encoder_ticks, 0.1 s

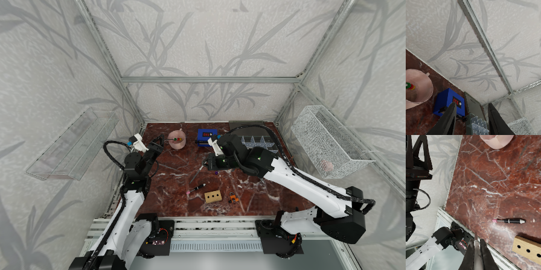R joints 54 85 85 -43 -11 48, 220 51 275, 27 69 -67, 30 -72 -63, 5. L joints 2 53 30 26 17 -58, 349 267 295, 96 -26 4, -17 -51 84, 36. Camera -45 55 798, 63 1 -77, 0 -100 -1
2667,3017,3012,1559,1929,2589,5,2075,2649,2384,2344,2244,1390,36

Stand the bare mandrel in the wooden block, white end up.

2867,3023,2983,1429,2284,2617,0,2179,2806,2556,2059,2532,1675,40
